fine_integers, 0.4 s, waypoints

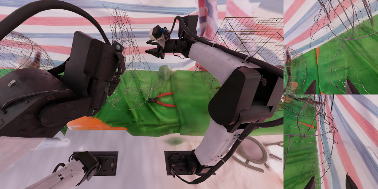R 520 -29 266, 38 89 -27, 84 -21 50, 41. L 304 149 297, 82 23 -53, -15 -80 -58, 40. Camera 64 10 549, 51 -1 -86, -1 -100 1
51971,-2877,26579,-14679,-16910,-16208,4069,30402,14870,29712,-23240,5699,-11612,4018

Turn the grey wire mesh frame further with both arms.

52528,-2638,24099,-15402,-15898,-15228,3944,30210,15070,28908,-23285,5749,-11332,4112
